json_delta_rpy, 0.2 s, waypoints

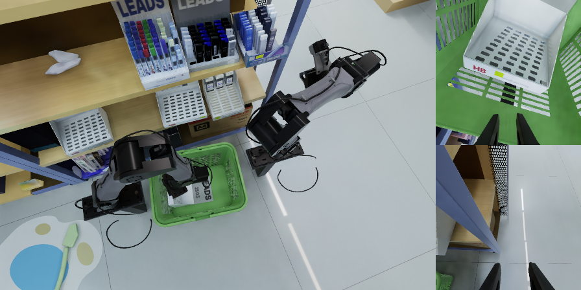R 185 -456 524, 78 1 -63, 5 -100 5, 33. L 14 124 204, 7 37 -93, -97 -20 -16, 20. Camera -207 -16 1168, 34 -10 -94, -30 -96 0

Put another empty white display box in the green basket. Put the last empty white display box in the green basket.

{"right": {"position": {"x": -18.0, "y": 31.8, "z": -28.5}, "rotation": {"roll": -0.6, "pitch": 3.0, "yaw": 0.5}, "grip": 0.35}, "left": {"position": {"x": 35.2, "y": -5.3, "z": 28.0}, "rotation": {"roll": -9.1, "pitch": -6.3, "yaw": 9.4}, "grip": 0.23}}
